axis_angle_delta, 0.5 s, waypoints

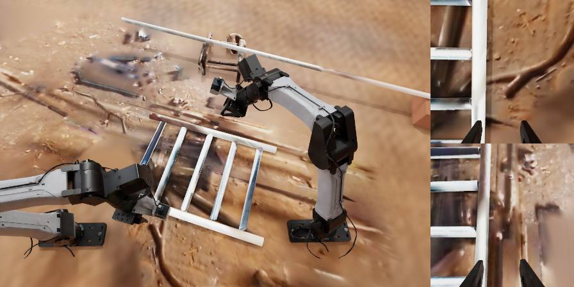R 407 -99 125, 15 55 -82, 96 -30 -2, 39. L 39 143 126, -11 -32 -94, -95 31 1, 40. Camera -125 -35 864, 47 -3 -88, -2 -100 2

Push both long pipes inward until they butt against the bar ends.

done
